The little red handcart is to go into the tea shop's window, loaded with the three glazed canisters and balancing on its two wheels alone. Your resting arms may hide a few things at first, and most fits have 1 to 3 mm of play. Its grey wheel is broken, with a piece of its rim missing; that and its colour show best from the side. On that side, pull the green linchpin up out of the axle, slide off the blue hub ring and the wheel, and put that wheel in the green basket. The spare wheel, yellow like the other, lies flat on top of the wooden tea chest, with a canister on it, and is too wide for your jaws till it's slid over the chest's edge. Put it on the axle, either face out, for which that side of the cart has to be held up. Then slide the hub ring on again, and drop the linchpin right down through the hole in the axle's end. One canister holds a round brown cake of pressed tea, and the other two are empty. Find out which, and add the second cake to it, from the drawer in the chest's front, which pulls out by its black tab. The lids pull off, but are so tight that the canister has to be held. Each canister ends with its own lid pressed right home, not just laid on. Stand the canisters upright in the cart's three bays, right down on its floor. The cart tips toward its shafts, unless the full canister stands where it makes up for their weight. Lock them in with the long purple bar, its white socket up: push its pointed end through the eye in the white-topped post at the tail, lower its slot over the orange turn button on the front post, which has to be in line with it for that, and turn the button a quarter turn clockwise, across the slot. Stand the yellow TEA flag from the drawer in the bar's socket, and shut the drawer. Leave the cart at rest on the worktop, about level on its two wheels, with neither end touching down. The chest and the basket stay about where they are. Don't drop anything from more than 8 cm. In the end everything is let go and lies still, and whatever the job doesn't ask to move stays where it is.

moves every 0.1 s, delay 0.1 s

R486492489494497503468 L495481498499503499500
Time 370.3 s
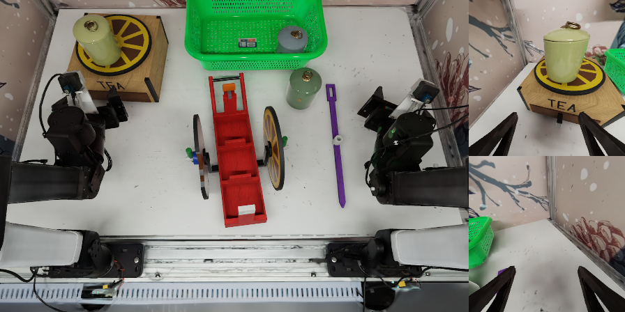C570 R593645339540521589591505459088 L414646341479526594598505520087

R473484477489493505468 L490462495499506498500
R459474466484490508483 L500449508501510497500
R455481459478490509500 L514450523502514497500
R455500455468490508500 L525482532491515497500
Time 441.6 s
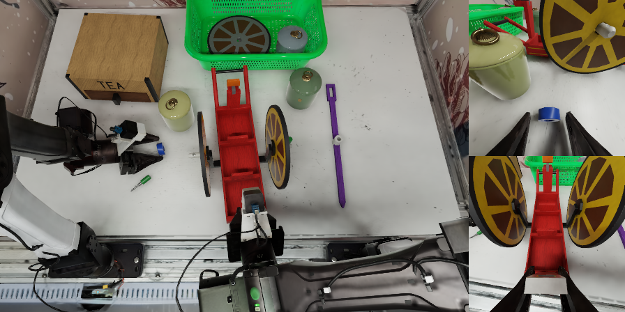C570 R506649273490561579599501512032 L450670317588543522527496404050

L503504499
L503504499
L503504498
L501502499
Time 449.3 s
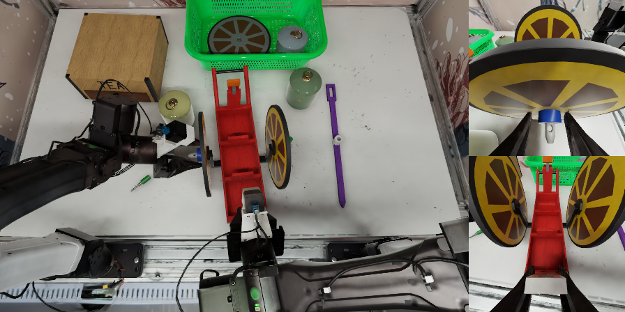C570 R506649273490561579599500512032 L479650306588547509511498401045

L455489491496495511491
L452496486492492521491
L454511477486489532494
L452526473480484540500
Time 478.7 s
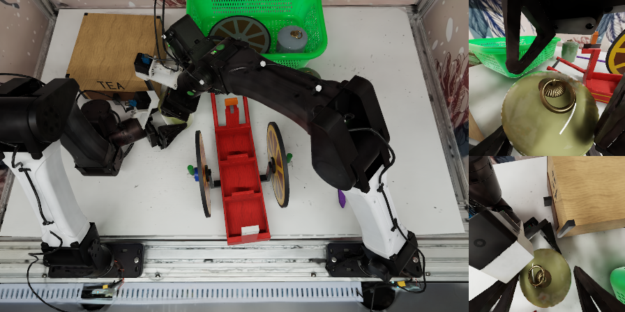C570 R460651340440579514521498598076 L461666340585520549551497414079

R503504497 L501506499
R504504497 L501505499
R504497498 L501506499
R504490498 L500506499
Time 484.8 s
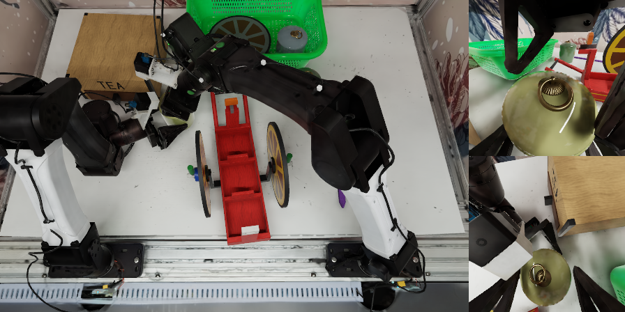C570 R461650339441580513521500598074 L461666340586517547548498412079

R499489501 L499505499497498500500
R499489503 L500505499497499500500
R498488504503501502500 L499505499497499500500
R497488505503501502500 L499505499497498500500
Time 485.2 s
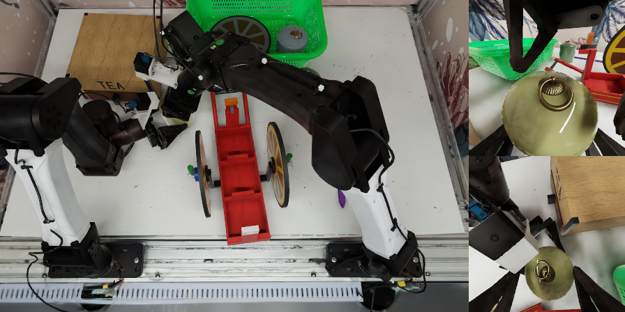C570 R462649338442581511520502598074 L461666340586518547548498412079

R497488505503501502500 L499505499497499500500
R497489505503501502500 L499505499497499500500
R499492503 L499505500497498500500
R500496502 L499505499497499500500
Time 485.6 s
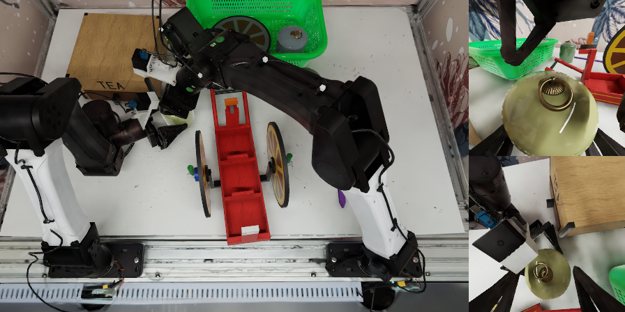C570 R461647338441580512520501598074 L461666340586518547548498412079

R501497502 L499505499497499500500
R500497502 L499505499497498501500
R500497501 L499505499497499500500
R500497501 L499505499497499500500
R500497501 L498505499497498500500
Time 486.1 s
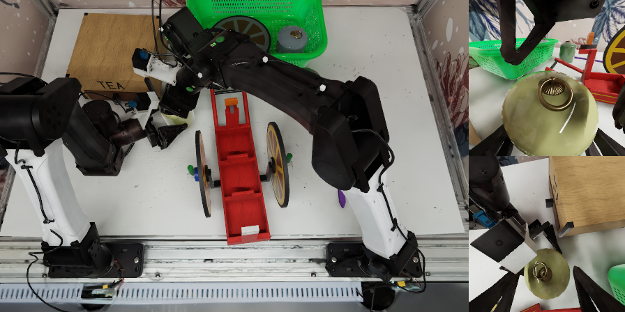C570 R461647339441580512521500598074 L461666340586518547548498413079

R500497500 L500505499497499501500
R500497500 L499505499497499501500
R500497499 L499505499497499500500
R501498499 L499504500
R501498499 L499504499
R500498499 L499505499497499501500
R501498499 L499505499497499501500
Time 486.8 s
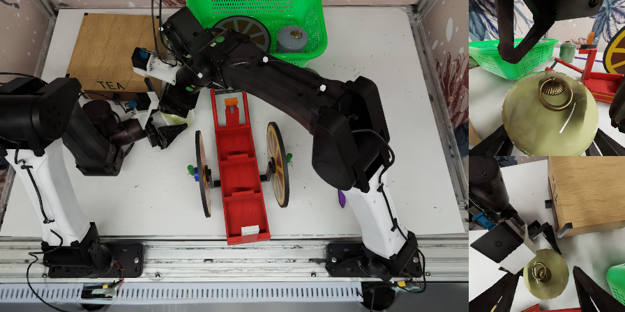C570 R461647339440579513521499598074 L461666340586518547548498413079

L500504499
L499504499
L499504500
L499504500
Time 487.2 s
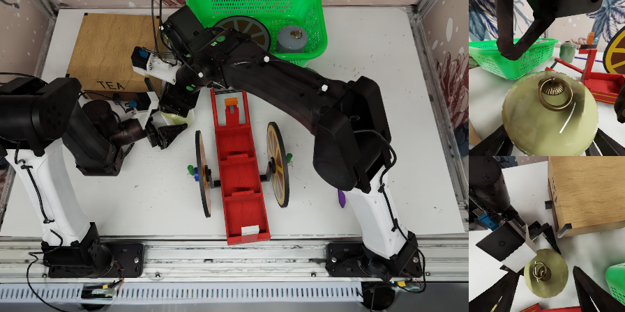C570 R461646339440579513521499598074 L461666340586518547548498413079

L499504499
L499504499
L499504500
R500501500500500500511 L499504499
R500501500500500499511 L499504499
R500501500500500500507 L499504499
L499504499
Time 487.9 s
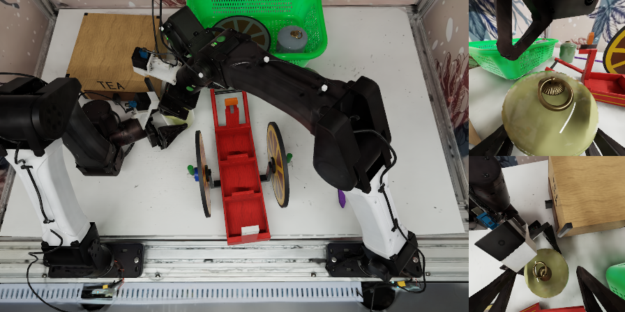C570 R461646339440579513521499598084 L461666340586518547548498413079

L499504500
L499504500
R500508500 L499504500
R500516500 L499504500
R500519500 L499504500
R498516501 L499504500
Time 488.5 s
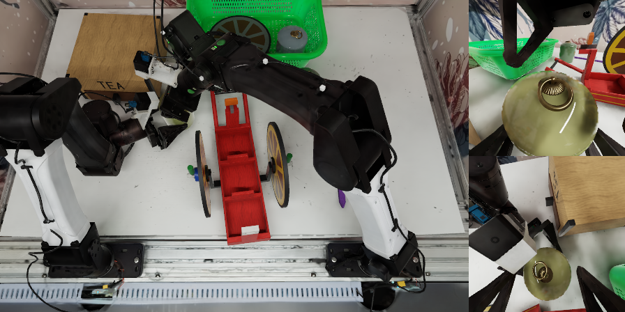C570 R462650338441580513521500598084 L461666340586518547548498413079

R497508503 L499504500
R497504503 L499504500
R497503503501500500484 L499504500
R498503502501500500484 L499504500
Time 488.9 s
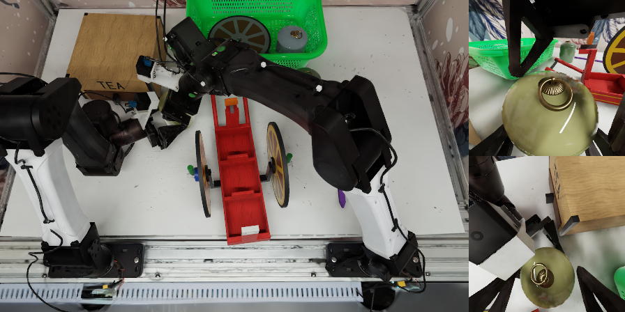C570 R461652339441579513521499598082 L461666340586518547548498413079

R498503501500500500490 L499504500
R499503501500500500490 L498504500
R499503501500500500490 L498504500
R499503501 L499504500
R499503501 L499504499
R498503501 L499504499
R499503501 L499504500
R499503501 L499504499
R498503501 L499504499
R499503501 L499504500
R499503501 L499504499
R499503501 L499504499
R499503501 L499504500
R499502501 L499504500
R499502501 L499504499
R499502501 L499504500
R499502501 L499504500
R499502501 L499504500
R499502501 L499504499
R499502500500500500514 L499504499
R499502500500500500506 L499504500
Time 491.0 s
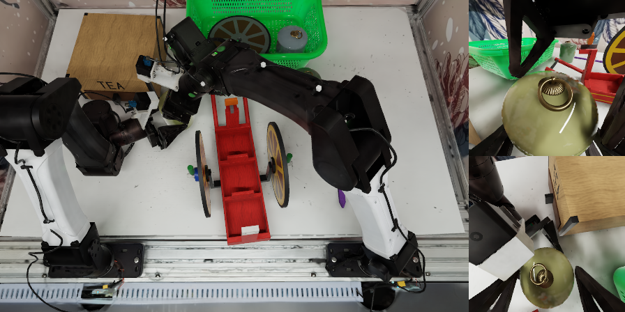C570 R461652339441579513521499598079 L461666340586518547548498413079

R499502500 L499504499
R502500498 L499504499
R503495498 L499504499
R504495498 L499504499
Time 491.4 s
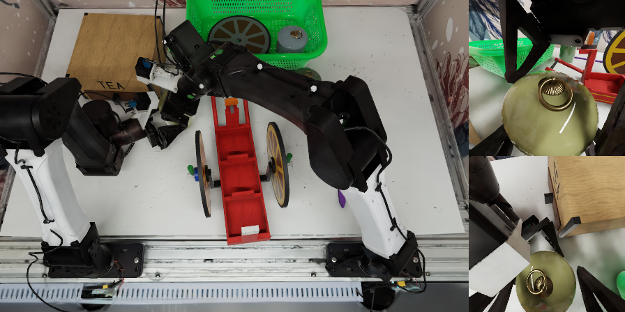C570 R460654339440579514521499598085 L461666340586518547548498413079

R503495498 L499504499
R503495498 L499504500
R504497498 L499504500
R503498499 L499504499
R502498500 L499504499
R502498500 L499504500
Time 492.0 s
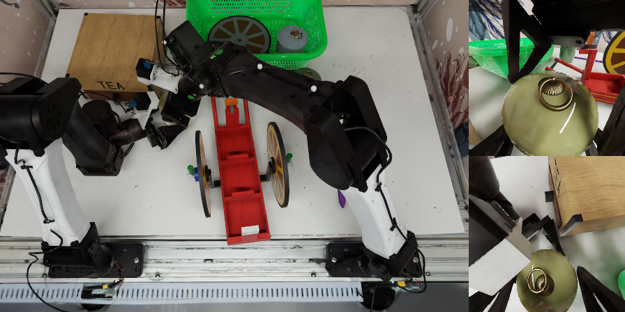C570 R461654339441580513521499598085 L461666340586518547548498413079

R502497500 L499504500
R502498500 L499504500
R502498500500500500485 L499504500
R502498500500500500485 L498504500
R502498500500500500491 L499504500
R502498500500500500491 L499504500
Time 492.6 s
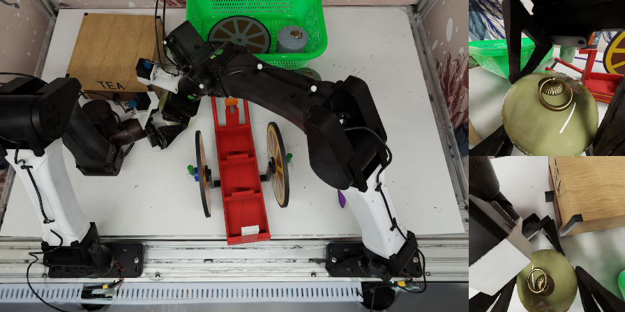C570 R461654339441579513521499598080 L461666340586518547548498413079

R502498500500500500491 L499504499
R502498500 L499504500
R502498500 L499504500
R502498500 L499504500
R502498500 L499504500
R502491500 L499504500
R502485499 L499504500
R501478499 L499504500
R501472499 L499504500
R501472500 L498504500
R498472501501499503490 L496504500
R494471501502498505490 L494504501499497501500
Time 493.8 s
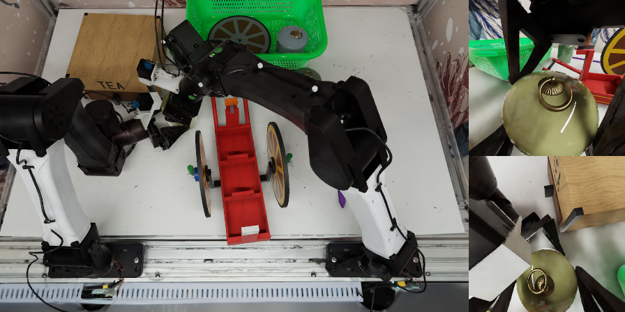C570 R462654338444582513522500597080 L463666339587518546547497412079

R493472500502498505490 L493504502499497501500
R493471500502498505490 L494504502499497501500
R494471501502498505490 L493504502498497501500
R494472502502498505490 L493504502498497501500
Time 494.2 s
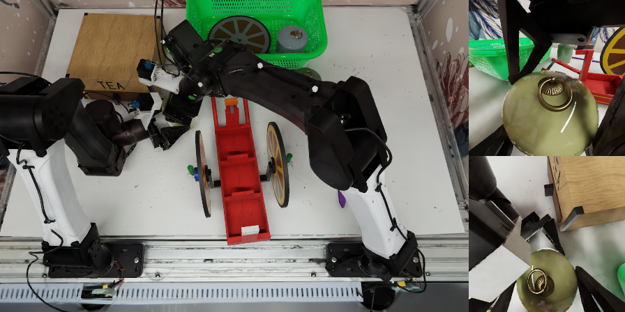C570 R463654338445583513523500597080 L463666339587518545546497411079

R493472502502497506490 L492504502498497501500
R492472501502497506490 L492504502499496501500
R491472501502497506490 L492504503499496501500
R491479501502497506490 L492504503499496501500
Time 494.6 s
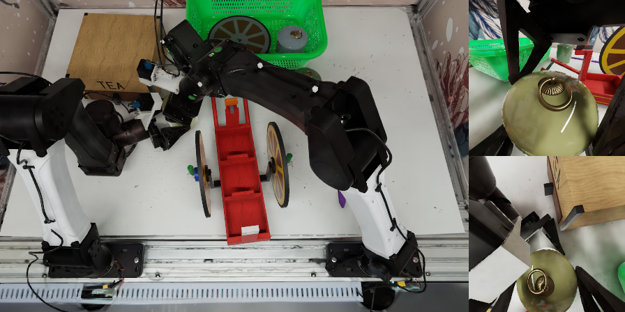C570 R463654338446583513523500597080 L464666339588517545546497411079

R491487501503497506490 L492505503499496501500
R491494501503497506490 L492505503498496501500
R491500501502497506490 L492505503498496501500
R492499502502497506490 L492504503498496501500
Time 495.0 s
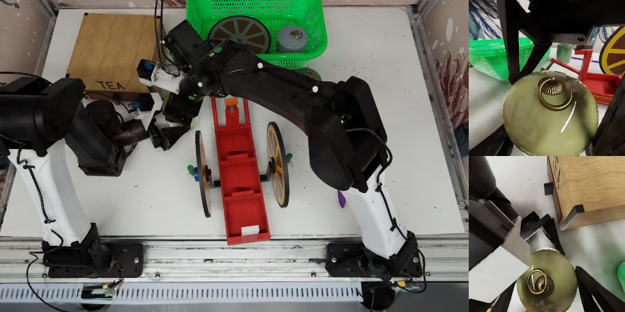C570 R463654338445583513523500597080 L464666339588517545546497411079

R492499502502497506490 L492504503498496501500
R491499501502497506514 L492504503498496501500
R491499501502497505506 L492504503498496501500
R491499501502497505500 L492504503498496501500
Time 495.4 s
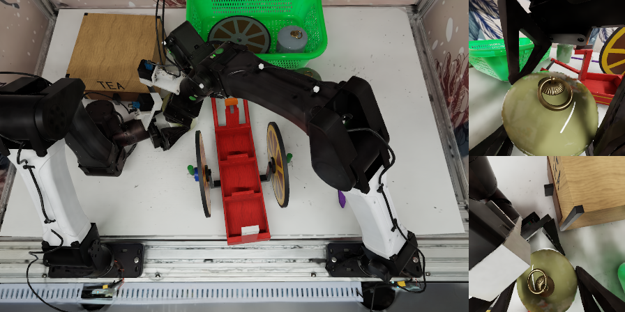C570 R463654338444582513523500597083 L464666339588517545546497411079

R494502502501498503500 L492504503498496501500
R496505502 L492504503498496501500
R499507501 L492504503498496501500
R500508501 L492504503498496501500
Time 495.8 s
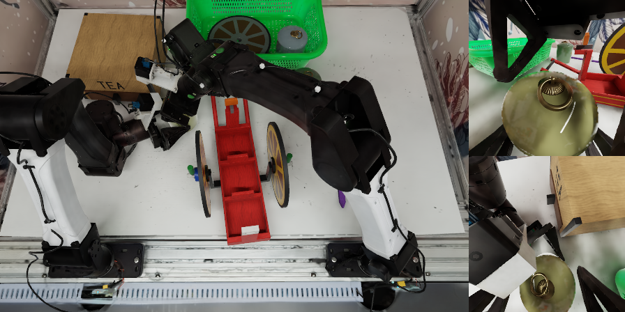C570 R461652338440579513520499598085 L464666339588517545546497411079

R501508500 L492504503498496501500
R501507500 L492504503498496501500
R501506500 L492504503498496501500
R501506500 L492504503498496501500
R501506500 L492504503498496501500
R501506500 L492504503498496501500
R501506500 L492504503498496501500
R501505500 L492504503498496501500
R501505500 L492504503498496501500
R501505500 L492504503498496501500
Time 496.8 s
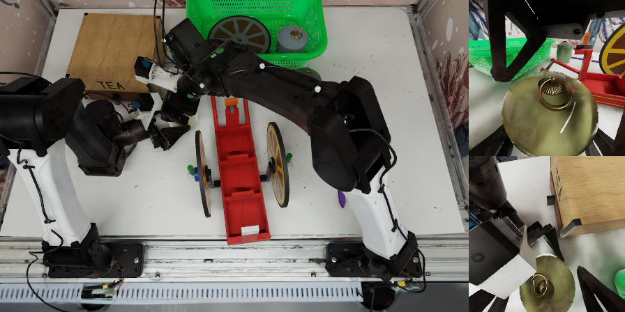C570 R460652338440579513520499598085 L464666339588517545546497411079

R501504500 L492504503498496501500
R501503501 L492504503498496501500
L492504503498496501500
L492504503498496501500
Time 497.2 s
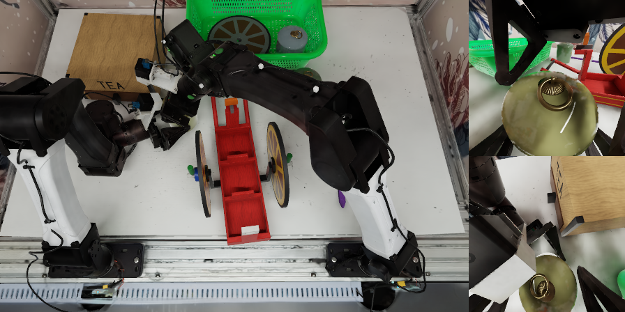C570 R461653338441580512520500598085 L464666339588517545546497411079

L492504503498496501500
L492504503498496501500
R502499500 L494504502498496501500
R503499500 L496504501498496501500
R504499499 L497504501498496501500
R505499498 L499504500498496501500
R505499498 L499504500498496501500
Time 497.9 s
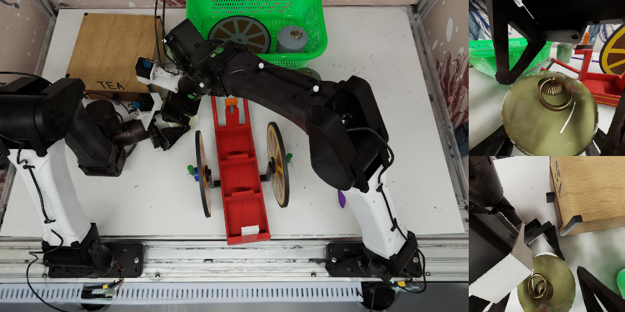C570 R461653338441580513520500598085 L464666339588517545546497411079

R504499497 L498504501498496501500
R503496498 L497504501498496501500
R502496498 L497504501498496501500
R502496498 L497504501498496501500
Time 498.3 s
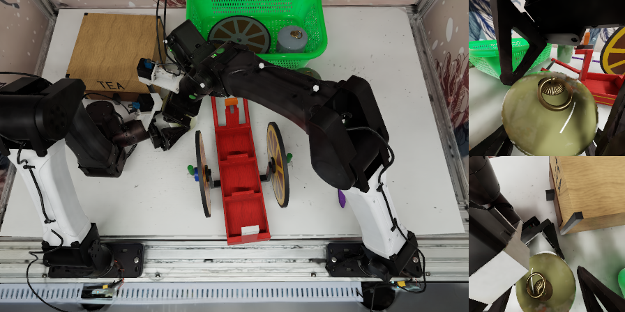C570 R462654338441580512521500598085 L463666339587518546547498412079

R502494498 L497504501498497501500
R500491500502500502500 L497504501497497501500
R499488501503500503500 L497504501497497501500
R498486502503500503500 L497504501497497501500
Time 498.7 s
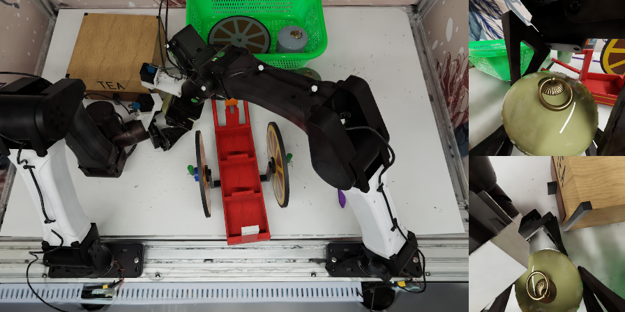C570 R463656337443581511521501598085 L463666339587518546547498412079

R498489502503500503500 L497504501498497501500
R498495502 L498503501498497501500
L498503501498497501500
R501506499 L498504501497497501500
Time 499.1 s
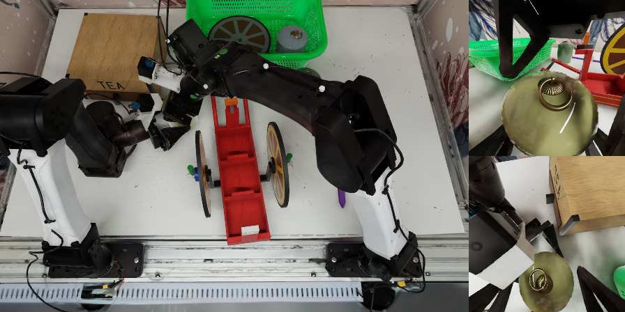C570 R462652338439578514521498598085 L463666339587518546547498412079

R501506499 L497504501497497501500
R501505499 L497504501497497501500
R501504499 L497504501498497501500
R500503499 L498503501498497501500
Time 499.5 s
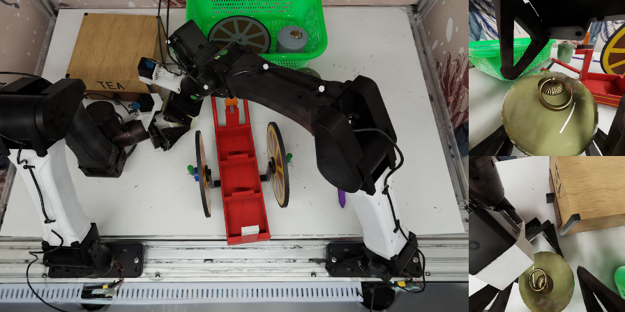C570 R462652338440579514521499598085 L463666339587518546547498412079

R501503500 L497503501498497501500
R500503500 L497504501497497501500
R500502500 L497504501497497501500
R500502500 L498504501498497501500
R500502500 L498503501498497501500
R500502500 L498504501498497501500
R500502500 L497504501497497501500
R500502500 L497504501497497501500
R500502500 L497504501497497501500
R500502500 L498504501498497501500
R500503500 L498503501498497501500
R500504500 L497503501498497501500
R500504500 L497504501497497501500
R500504500 L497504501497497501500
R500504500 L498504501497497501500
R500504500 L498503501498497501500
R500504500 L497503501498497501500
R500504500 L497503501498497501500
R500504500 L497504501498497501500
R500504500 L498504501498497501500
R500504500 L498504501497497501500
R500503500 L497504501497497501500
L497504501497497501500
L497504501498497501500
L498503501498497501500
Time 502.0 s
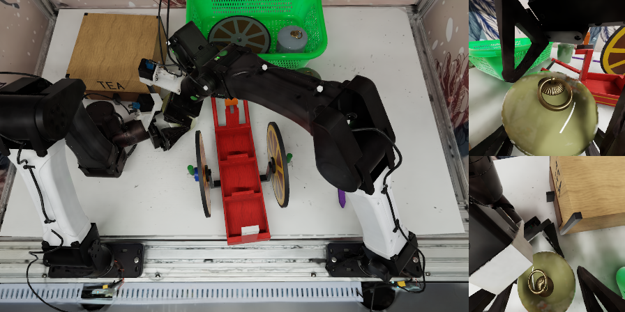C570 R462653338440579514521499598085 L463666339587518546547498412079

L498503501498497501500
R500500499500500500485 L498504501497497501500
R501500500500500500485 L497504501497497501500
R500500500500500500491 L497504501498497501500
R501500500500500499491 L497504501498497501500
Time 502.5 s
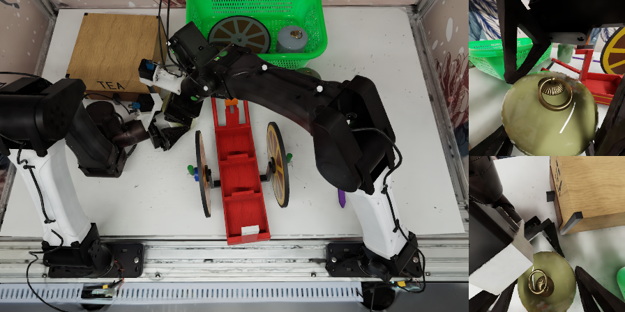C570 R462653338440579513520499598079 L463666339587518546547498412079

R500500500500500500491 L498504501498497501500
L498504501498497501500
L497504501498497501500
L497504501497497501500
L497504501498497501500
L498504501498497501500
L497504501498497501500
L497504501497497501500
L497504501498497501500
L498504501498497501500
L498504501498497501500
R500493500 L498504501498497501500
R500487500 L497504501498497501500
R500480500 L497504501497497501500
R500474500 L497504501498497501500
R500475500 L497504501497497501500
R499475500 L498504501497497500500
R498475501 L497504501497497500500
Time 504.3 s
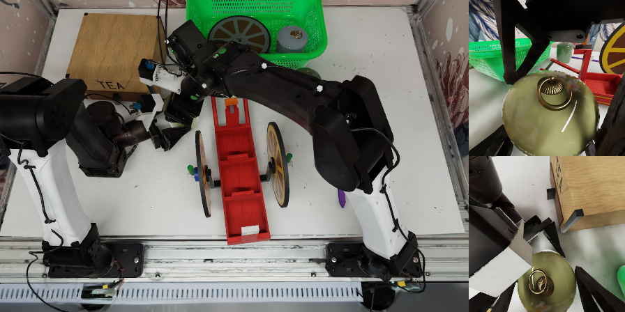C570 R463653337442580512521500598079 L464666339587518546546499411079

R498476501 L496504501497497500500
R498476502 L496504502497497500500
R498476502 L496504502497497500500
R497476502502500503490 L496504502496496500500
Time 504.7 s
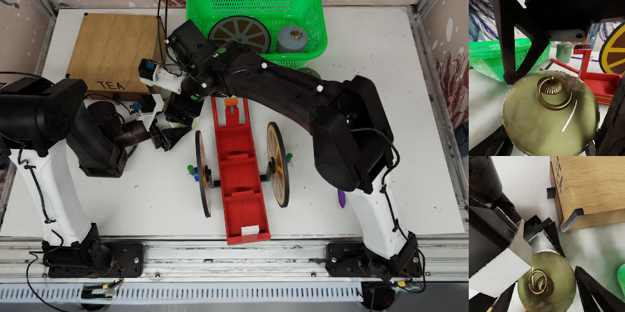C570 R463653337443581512521500598079 L464666338587517545546499411079

R496477502502499503490 L494504502496496500500
R494478503503499504490 L493505503495495500500
R495483503503499504490 L493505503495495500500
R500497498 L493504503496496500500
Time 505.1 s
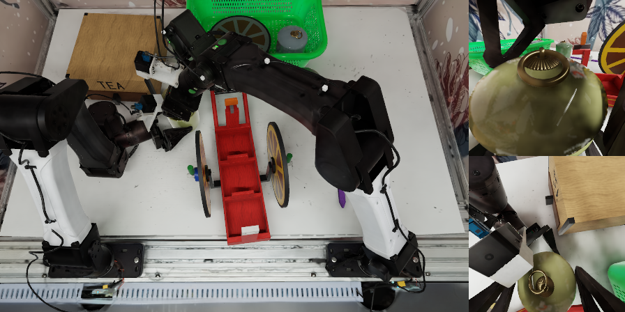C570 R462647338441580513521499598079 L465666338588518545546499411079

R500502498 L494504502497496500500
R499503498 L494504502497496500500
R499503498 L494504502497496500500
R500503499 L494504502497496500500
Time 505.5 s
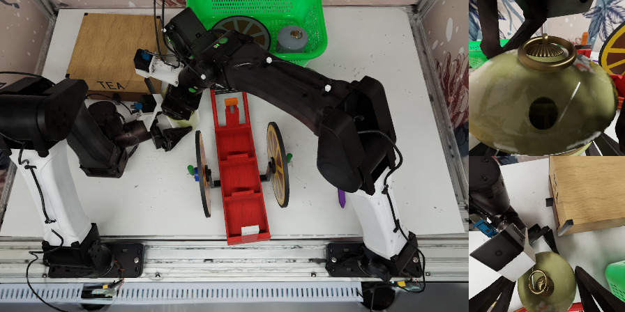C570 R462647338441579514520498598079 L465666338587518545546498411079

R500503499 L494504502497496501500
R500502499 L494504502497496501500
L494504502497496500500
L494504502498496500500
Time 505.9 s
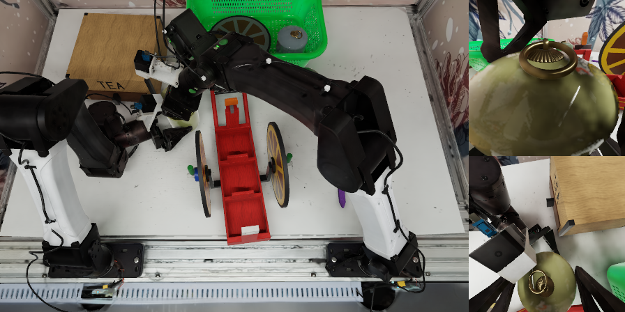C570 R462647338440579513520499598079 L465666338587518545546498411079

L494504502497496501500
R510497498 L494504502497496501500
R519493496 L494504502497496501500
R522483495 L494504502498496501500
R520473499 L494504502498496500500
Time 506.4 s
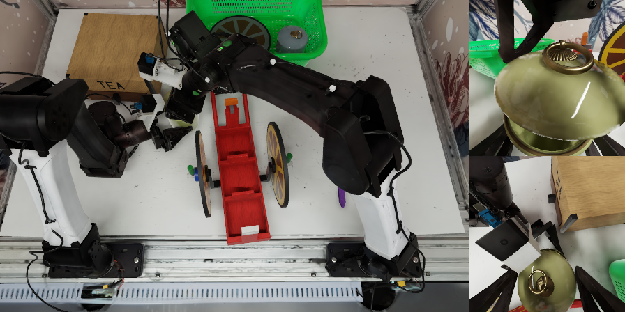C570 R465647336441580512520500598079 L465666338587518545546498411079

R514472500 L494504502498496501500
R512479496 L494504502497496501500
R508491495 L494504502497496501500
R505498496 L494504502497496501500
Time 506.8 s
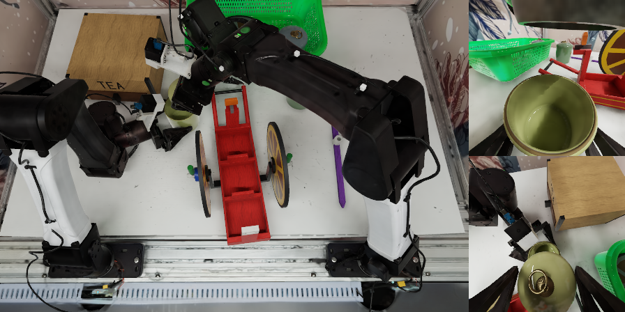C570 R470638337439578515522498598079 L465666338587518545546498411079

R502499498 L494504502498496501500
R500498499 L494504502498496501500
R500497500 L494504502498496501500
R500497500 L494504502497496501500
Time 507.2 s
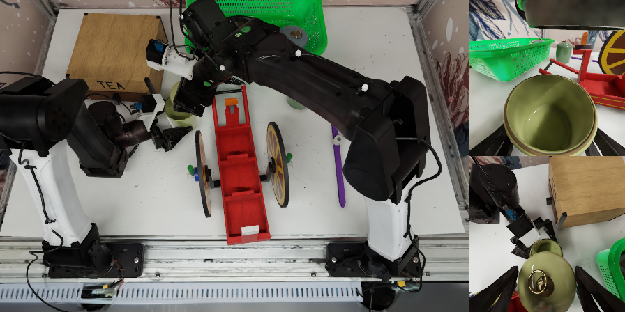C570 R470638336440579513521499598079 L465666338587518545546498411079

R499498501 L494504502497496501500
L494504502497496501500
R500502500 L494504502498496501500
R500504500 L494504502498496501500
